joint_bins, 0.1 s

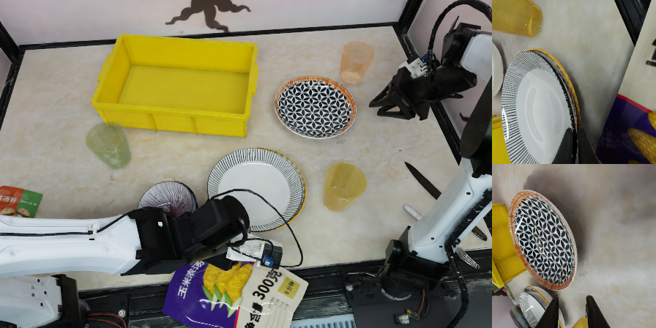R joints -24 104 76 -56 -37 7, 359 -356 101, 30 52 -80, -39 -70 -61, 26. L joints -77 83 38 -7 -12 46, 118 -25 61, 35 -54 -77, -77 31 -57, 5. Camera -117 -1 715, 50 -6 -86, -11 -99 0

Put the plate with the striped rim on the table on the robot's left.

128 128 128 128 128 128 73 129 128 128 128 129 128 0
